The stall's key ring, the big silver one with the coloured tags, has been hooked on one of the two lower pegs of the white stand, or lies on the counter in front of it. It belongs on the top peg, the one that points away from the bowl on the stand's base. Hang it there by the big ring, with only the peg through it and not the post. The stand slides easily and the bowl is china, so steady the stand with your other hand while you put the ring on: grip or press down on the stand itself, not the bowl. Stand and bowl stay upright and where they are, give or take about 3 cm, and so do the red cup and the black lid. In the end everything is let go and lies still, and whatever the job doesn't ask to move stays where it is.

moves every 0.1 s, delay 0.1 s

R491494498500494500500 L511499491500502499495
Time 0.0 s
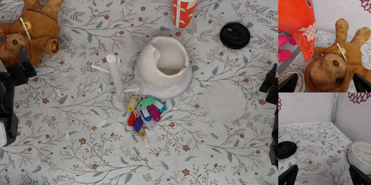C568 R587700343535524590593496465095 L400697359481530593597492523094

R481488497500488500500 L522498482499504498495
R465478493500478501494 L541495466499507496487
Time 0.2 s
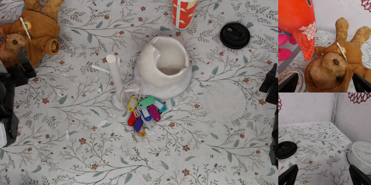C568 R586699343534524591594496466095 L401698357481532593597492522091

R451474490499470501494 L557490457500509494489
R441476487497463500492 L563492451499510493484
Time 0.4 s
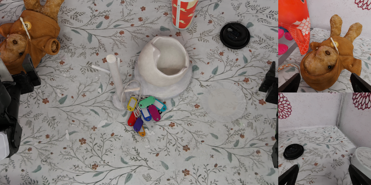C568 R582692343525519595597498475091 L408696351487532594598490517082

R435483486494460500495 L562499449497509493490
R433487486492458499493 L559508451494507493485
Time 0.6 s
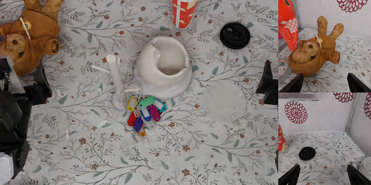C568 R575685341509516598600498491086 L420692343496529596599487508072

R430483488492457499500 L558516452492506493489
R429479487494457500494 L555522457490505493486
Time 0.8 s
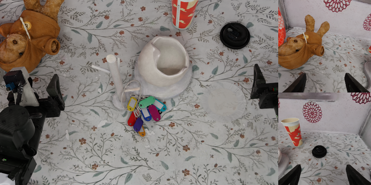C568 R566682340490518598599498511082 L433691335506528596599483498062

R427479486495457500500 L552525461491503494491
R427481485496457500494 L551525467493502494487
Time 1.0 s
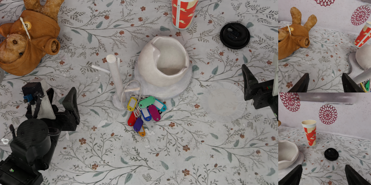C568 R556678339470519593595498531078 L445693328516531594597479490053

R427480485497457500500 L552525472495502494491
R427481486498458501494 L547519479497500493489
